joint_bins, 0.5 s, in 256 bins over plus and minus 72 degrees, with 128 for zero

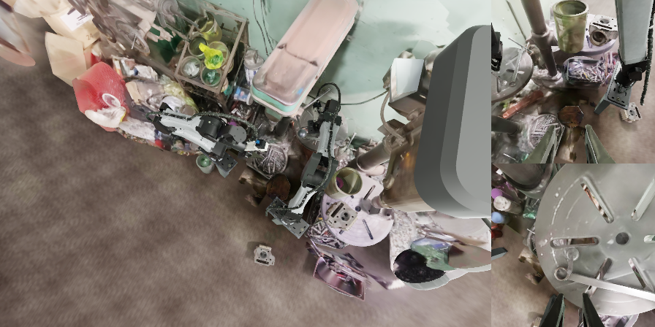R joints 22 116 97 -56 -8 -23, 406 -48 559, 17 23 -96, 72 -69 -4, 19. L joints -69 32 46 -46 -4 -3, 92 34 708, 37 -76 -54, -90 -44 0, 30. Camera -171 -114 1680, 19 17 -97, 67 -74 0

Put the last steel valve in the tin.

128 128 128 128 128 128 54 128 128 128 128 128 128 81
